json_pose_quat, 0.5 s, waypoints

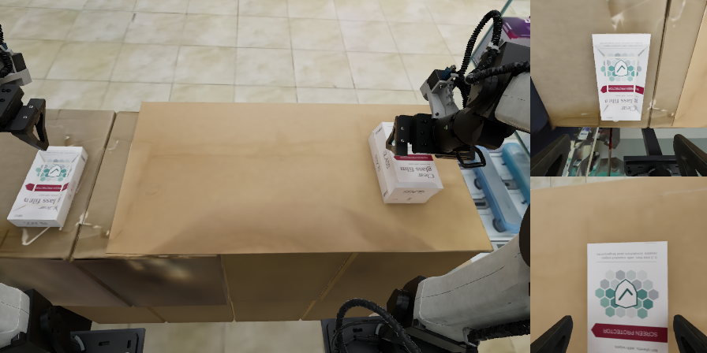R 322 -340 80, 46 8 -88, -4 -99 -11, 93. L 296 342 140, -2 0 -100, -5 -100 0, 94. Camera -52 -20 558, 55 -6 -84, -5 -100 4
{"right": {"position": [0.322, -0.340, 0.080], "rotation": [0.047, -0.970, 0.030, -0.236], "gripper": 0.093}, "left": {"position": [0.296, 0.342, 0.140], "rotation": [0.001, -1.000, 0.025, 0.010], "gripper": 0.094}}

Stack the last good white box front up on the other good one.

{"right": {"position": [0.322, -0.344, 0.144], "rotation": [0.029, -0.966, 0.043, -0.254], "gripper": 0.094}, "left": {"rotation": [0.000, -1.000, 0.025, 0.010]}}
